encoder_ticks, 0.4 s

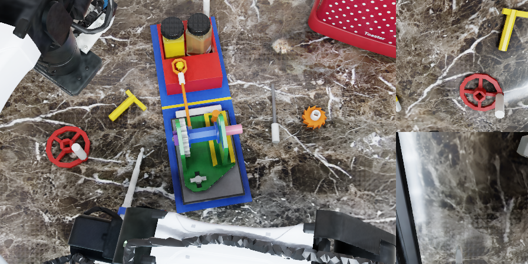R joints 79 116 89 -62 4 -11, 84 70 53, 6 0 -100, 100 0 6, 4. L joints -20 104 105 -82 -12 15, 351 208 205, 21 13 -97, -54 -81 -22, 37. Camera 1 -2 853, 36 1 -93, 0 -100 -1
2951,3365,3055,1341,2095,1925,4,1816,3226,3243,1113,1915,2218,37

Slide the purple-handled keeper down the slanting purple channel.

2997,3308,3065,1322,2315,1495,0,1622,3193,3177,1079,1943,1802,37
